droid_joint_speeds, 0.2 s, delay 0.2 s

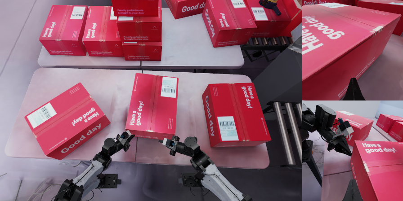R joints 36 48 35 -8 -31 -20, 192 -63 257, 35 89 -30, 94 -32 14, 0. L joints -28 61 14 27 23 7, 253 103 144, 58 -74 -32, -78 -62 1, 0. Camera -17 0 1248, 42 -1 -91, -1 -100 1

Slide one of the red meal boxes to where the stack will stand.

[0.02, -0.07, -0.28, 0.02, 0.44, 0.28, 1.00, 0.00, -0.02, 0.00, -0.03, 0.00, -0.02, 1.00]
